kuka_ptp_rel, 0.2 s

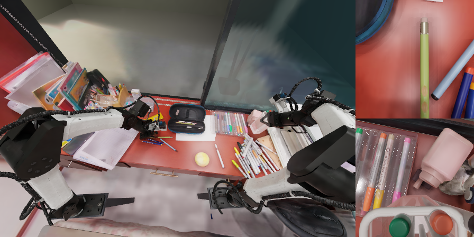R joints -44 97 78 -52 -22 -43, 317 -549 152, 48 5 -87, 6 -100 -3, 47. L joints -35 115 72 -28 24 52, 310 27 27, 1 -51 -86, -100 1 -1, 20. Camera 17 -62 637, 55 -6 -83, -5 -100 4

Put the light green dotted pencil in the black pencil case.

R: PTP_REL {A1 2.24, A2 -4.21, A3 -3.39, A4 0.86, A5 1.27, A6 3.55}
R: GRIP(36.9)
L: PTP_REL {A1 0.08, A2 -0.22, A3 -0.14, A4 0.01, A5 0.07, A6 0.02}
L: GRIP(19.9)
